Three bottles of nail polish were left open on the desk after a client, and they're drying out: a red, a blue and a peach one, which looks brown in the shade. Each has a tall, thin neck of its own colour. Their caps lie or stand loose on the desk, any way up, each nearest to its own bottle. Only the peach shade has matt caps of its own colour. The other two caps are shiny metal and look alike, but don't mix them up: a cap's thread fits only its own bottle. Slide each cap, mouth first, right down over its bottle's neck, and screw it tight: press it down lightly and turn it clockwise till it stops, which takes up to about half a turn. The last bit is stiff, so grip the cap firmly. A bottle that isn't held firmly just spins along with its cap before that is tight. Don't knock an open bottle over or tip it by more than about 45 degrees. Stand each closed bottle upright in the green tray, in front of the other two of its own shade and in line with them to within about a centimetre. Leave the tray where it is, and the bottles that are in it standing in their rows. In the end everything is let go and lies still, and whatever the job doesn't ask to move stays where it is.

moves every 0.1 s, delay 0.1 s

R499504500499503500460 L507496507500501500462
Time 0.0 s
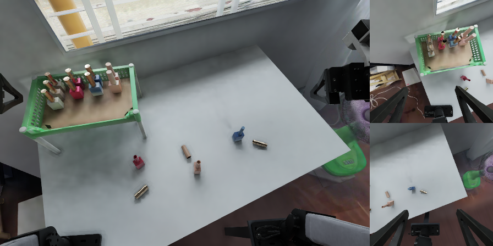C561 R583580321498590543600500506092 L407576310498587549600500505092

R499507500497507500460 L513492513501501500462
R498517500494516501465 L532490529503504500480
R497523500491524501485 L548488541506506499500
R497534501488534502492 L563495547509509499500
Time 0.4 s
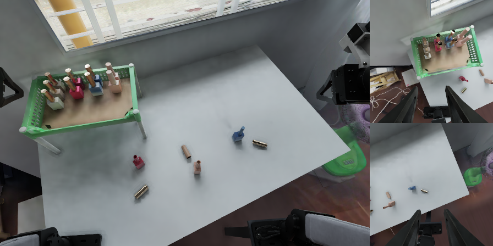C561 R581582321499592539600501500042 L413576315500588547600500500054

R498539502486542503500 L567501550512510498500
R499542500485548505500 L570509546515512497500
R499543500486551506500 L573517544516514496500
R498544498486553508500 L576523539517516495500
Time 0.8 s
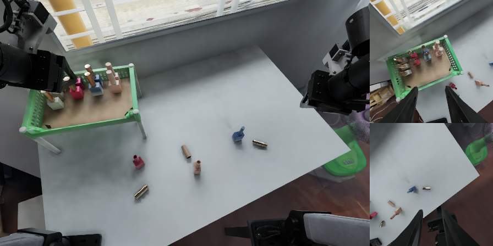C561 R579595322505597522594503465038 L436580327511585552598499482054

R496544497487553509500 L580521536519518494500
R494545497488553511500 L583520530521520492500
R491545498489553513500 L586519526522522490500
R488546498491553517500 L587521520522524488500
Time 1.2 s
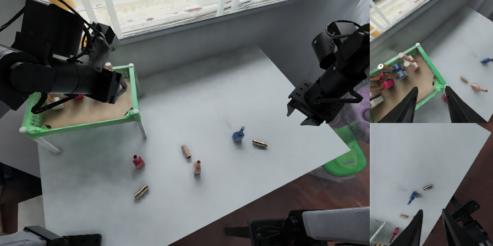C561 R578612321502600503562501422038 L464595334527577557591499459054

R488546499493554518500 L589521515522526486500
R488546499495554520500 L591521507522529484500
R486544502497553521500 L593520501522530482500
R486541505500549520500 L592520494521532480500
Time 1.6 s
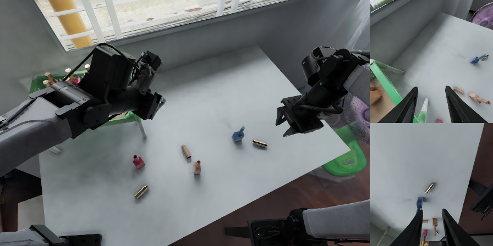C561 R576628319486599499516501401038 L488610335548567557578498437054

R487536507502546519500 L591519489521532479500
R489524509504536515500 L588520483520533478500
R492513510505528511500 L586520478519533476500
R494501510505518507500 L580521473517532476500
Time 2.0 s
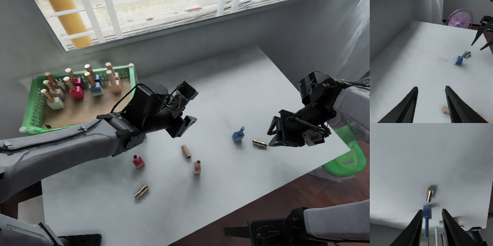C561 R574639318474596504482499402038 L509625331568556547559496419054

R497495506504511505500 L574523470516531476500
R498494502502507504500 L557513474514526478500
R499495498500505503500 L544503479512521481500
R498496496499504502500 L529483489512514484500
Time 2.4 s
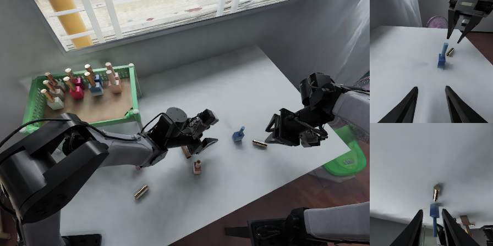C561 R573640321471595511472503404038 L527643323585543530536493407054

R498496495499503502500 L522472496511509486500
R499496495499503502500 L518470499510507489500
R499498495 L515477499508506492500
R499500495 L513482498506505494500
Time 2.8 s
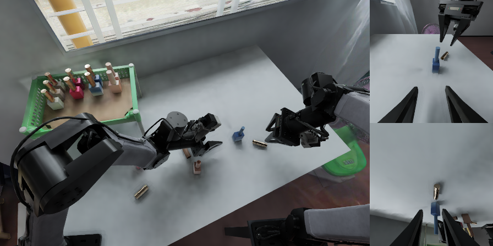C561 R573639321470594514469504405038 L531641322590534527531496405054

R499501495 L512484498506505494500
R499500496 L510488497505504495500
R499500496 L506494498503503497500
R499500496 L502500498
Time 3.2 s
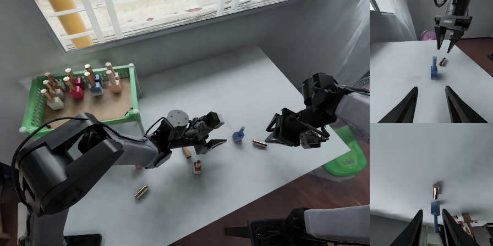C561 R573639321470594513468503405038 L534637322592529526527499404054

R500500497
R500500498
hold
hold
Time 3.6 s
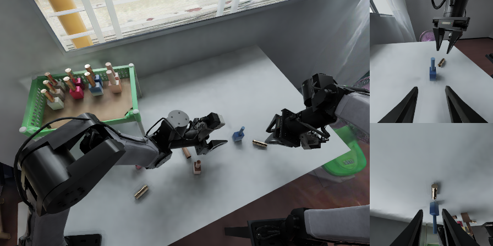C561 R572639320469594512468502405038 L534637321593528525526499403054

hold
hold
R500505500 L505506501
R500510499 L510510502
R500522498 L521519503
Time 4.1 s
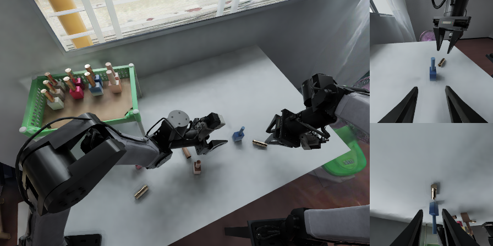C561 R572640318469595510469500405038 L535638322593528524525499403054

R500530500 L530524504
R501532506503500499500 L532521506500499500500
R502531511504500499500 L530516508
R503524514505500499500 L521507509500497500500
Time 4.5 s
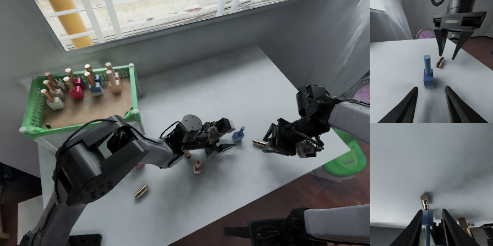C561 R572647315469595508468497405038 L545645321594528521521500402054

R503519513505500499500 L514504510499496501500
R503512512504500499500 L505505507498496502500
R502510510503500499500 L500509505497496503500
R502508509 L497511503496496504500
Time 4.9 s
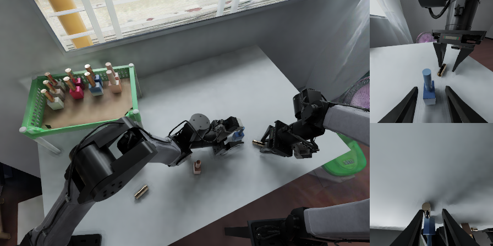C561 R572651316469595510468500405038 L550644323595524521521502402054

R502507508 L497511503496496504500
R502507507 L497511502496497504500
R502507507 L497510502496497504500
R501506506 L498509502496497503500
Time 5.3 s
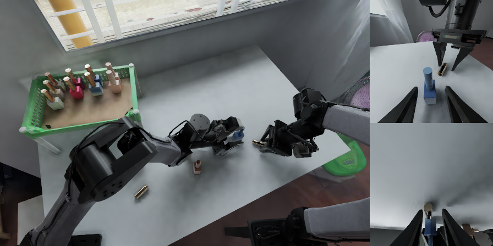C561 R572651317469595511468500405038 L550645324594526522522502403054

R501504504 L499506501497498502500
R501502502 L499503501
hold
hold
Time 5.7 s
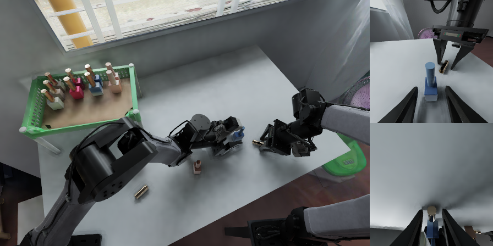C561 R572652319469594512468502405038 L549647324593529523524499403054

hold
hold
R500500500500500500462 L500500500500500500460
R500500500500500500462 L500500500500500500460
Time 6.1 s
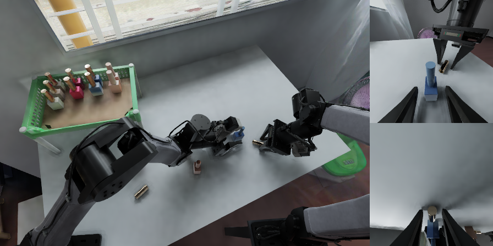C561 R572652319469594512468502405026 L549647324593529523524499403044

R500500501500500500485 L500500501500500500465
R500500501500500500486 L499500501500500500479
R500498501500500500486 L500499501500500500480
R500495501 L499499501500500500480
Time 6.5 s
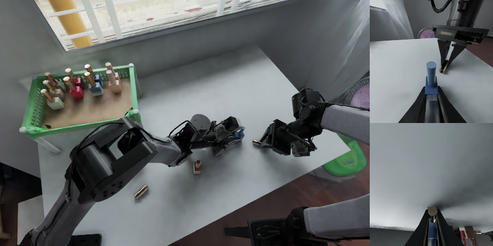C561 R572652318469594512468502405014 L549647324593529523525499403021

R496486500499494498490 L499491500
R492477499498488495490 L498482499
R482466498498471488490 L491463491500503500490
R473458496498456482490 L484443483500506500490
R468456490500445476490 L471425468501512500490
R470456483501441472490 L464411457503517497490
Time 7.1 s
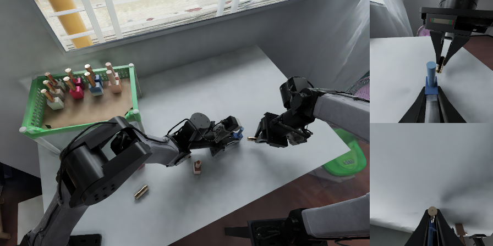C561 R564644321476597506496505400014 L547643321592533521523496403021

R474457478505439470490 L455414446504522495490
R477453479509437470490 L447426442504525496490
R480451482515437473490 L439446436503527498490
R481449485519437475490 L435458432502529500490
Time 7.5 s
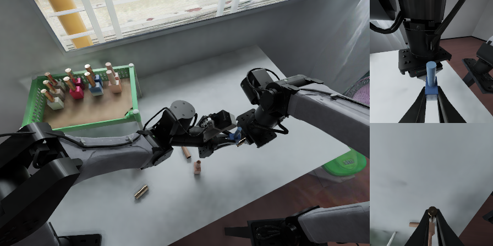C561 R550634316498600505557505418014 L535619307595530506507497400021

R481449486524438479490 L430472429502531500490
R480450488526438482490 L427480427502533499490
R481454486528439486490 L425498429501533499490
R479458488529440489490 L426510431500533499490
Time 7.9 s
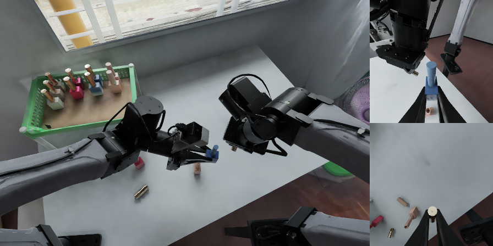C561 R539621309502596529595507471014 L515610290594531483483499402021

R476458489531441495490 L439521437499529499490
R470455492532441500490 L450524442498525498490
R467453491532441506490 L468516451498519496490
R462452488530440510490 L481505462498513495490
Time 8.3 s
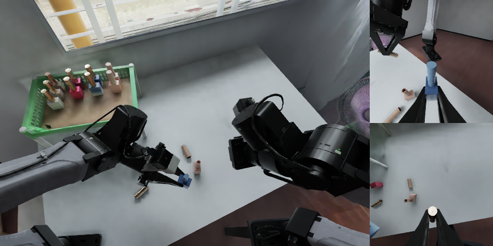C561 R533610301478584549593504536014 L499618275585535461459498409021

R459452483527439514490 L489497474498509494490
R458451480526439518490 L492493480497506494490
R459450477523439522490 L493491482497506494490
R459449471522437524490 L493491483497505495490
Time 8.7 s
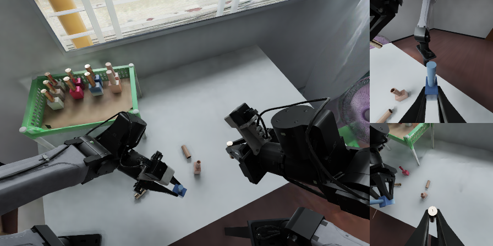C561 R526602295447573543567505574014 L498620273584535459456499410020

R459448466519436527490 L494490484497505495490
R461445461518436530490 L494490484497505495490
R463443458514437531490 L494490486498504495490
R467441455511439532490 L496492490498503496490
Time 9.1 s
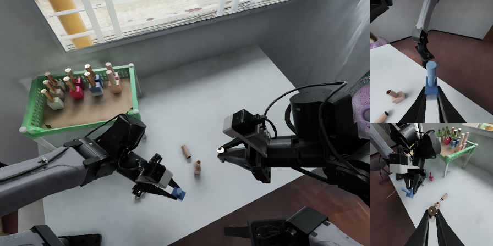C561 R517593287416555506512508599014 L497618270584532456454499411020

R467448448508445528490 L497495494499502498490
R467457445505452524490 L499499498
R466469444505459518490
R467478453504465514490
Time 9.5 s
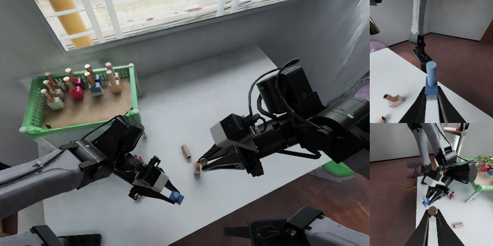C561 R506586275416540463462505593014 L497617268584529454452500412020

R473490470503472511490
R479498482502477509490
R486498488501482509490
R491494489501486509490
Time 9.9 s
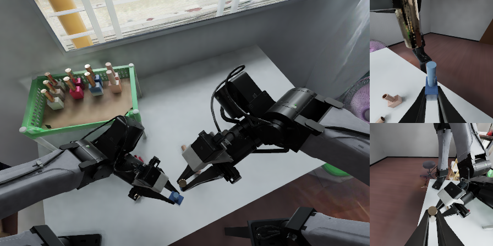C561 R499590269425538446443505582014 L496617268584529454452499412020

R496486489502490509490
R498481490502493509490
R499481490501494508490
R499481491499495507490
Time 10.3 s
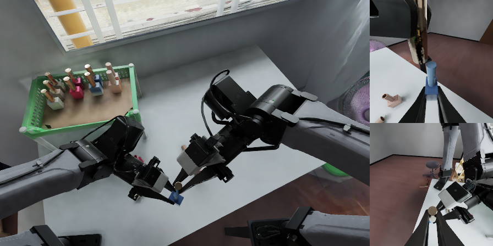C561 R498592269428538442438502578014 L496617268584529454452499412020

R499481491499496506490
R499481492498496506490
R499484493499497505490
R500490495499498504490
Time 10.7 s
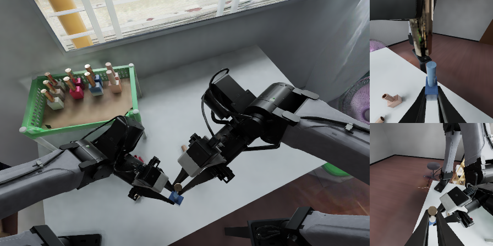C561 R497589267428535440436500577014 L496617268584529454452499412020

R500495497
R501497498
hold
hold
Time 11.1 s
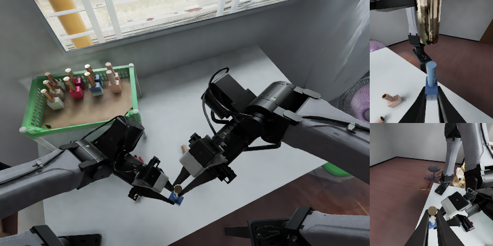C561 R497588267428533438435500576014 L496617268584529454452499412020

hold
R498505501500500499490
R496511503
R496512503
R497513504
R497515504
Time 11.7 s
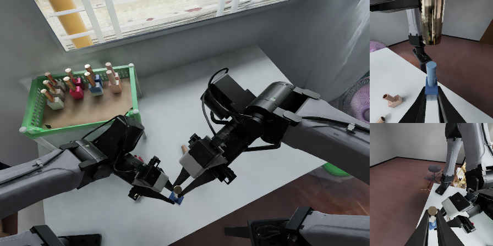C561 R497588266429532438434500575014 L497617268584529454452499412020

R497517504
R497519504
R497519504
R497519505
R497519505
